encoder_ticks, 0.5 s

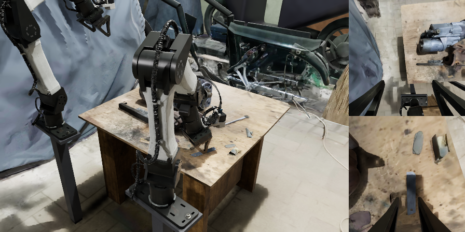R joints 24 85 37 -27 13 42, 261 -205 20, 32 -10 -94, -34 -94 -2, 37. L joints 12 77 99 -84 5 12, 275 323 318, 47 1 -89, -2 -100 -2, 94. Camera -405 -691 602, 64 59 -49, 67 -74 0
2322,3020,2471,1744,2194,2529,37,2181,2926,3170,1090,2105,2184,94

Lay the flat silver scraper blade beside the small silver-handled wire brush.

2313,3051,2468,1766,2196,2513,38,2181,2926,3170,1090,2105,2184,94
